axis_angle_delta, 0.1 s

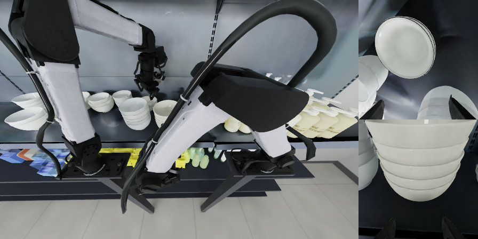R 108 49 41, 97 4 -24, 4 -100 1, 53. L 332 174 134, 18 25 -95, -60 -74 -31, 74. Camera -169 8 394, 74 -2 -67, -2 -100 1

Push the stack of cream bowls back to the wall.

right position: 1.0 0.0 -0.3; rotation: 0.80 0.60 0.01 0.1; gripper: 5.3
left position: 0.0 -0.1 0.0; rotation: -0.87 0.49 0.09 0.1; gripper: 7.5
